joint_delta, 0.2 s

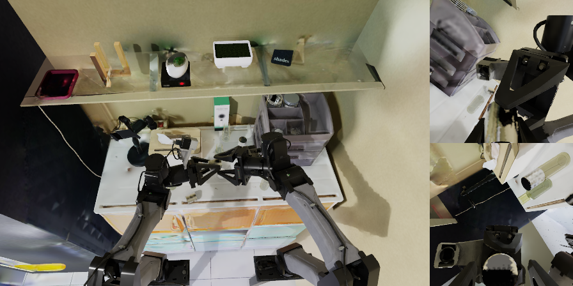R joints 16 66 60 -27 -49 90, 269 -2 236, 30 88 -37, -54 -16 -82, 56. L joints -11 67 36 29 66 -36, 266 14 231, 22 -97 -3, -77 -19 61, 31. Camera -86 33 903, 55 -3 -84, -5 -100 0

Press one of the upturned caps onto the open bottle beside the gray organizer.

R518507499517532527497 L501496507501501500469
